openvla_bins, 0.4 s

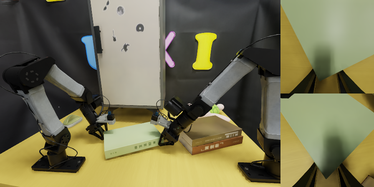R 104 224 623, -52 71 47, 41 -28 87, 46. L -191 222 696, 49 85 17, -19 29 -94, 45. Camera 414, -5 -96 -26

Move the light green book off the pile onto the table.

138 146 131 124 134 117 126 117 139 135 132 120 142 166
